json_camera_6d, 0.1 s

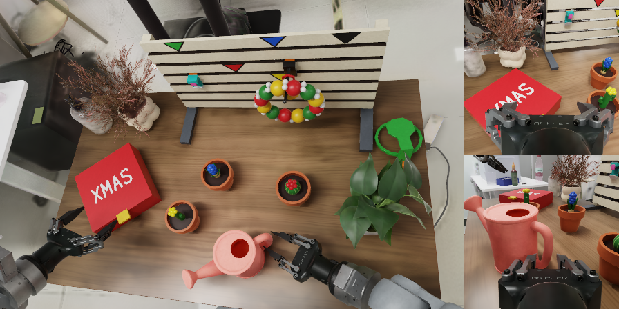R 89 200 796, -67 -22 71, 50 -84 21, 35. L -312 139 815, 44 -48 75, 90 24 -37, 102. Camera 857, -26 -38 -89
{"right": {"position": [0.089, 0.200, 0.796], "rotation": [-0.545, -0.496, -0.676, 0.502, -0.839, 0.210], "gripper": 0.035}, "left": {"position": [-0.312, 0.139, 0.815], "rotation": [0.002, -0.841, -0.540, 0.897, 0.241, -0.372], "gripper": 0.102}}

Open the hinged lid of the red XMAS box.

{"right": {"position": [0.104, 0.205, 0.781], "rotation": [-0.545, -0.496, -0.676, 0.503, -0.839, 0.210], "gripper": 0.036}, "left": {"position": [-0.312, 0.139, 0.815], "rotation": [0.002, -0.841, -0.540, 0.897, 0.241, -0.372], "gripper": 0.102}}
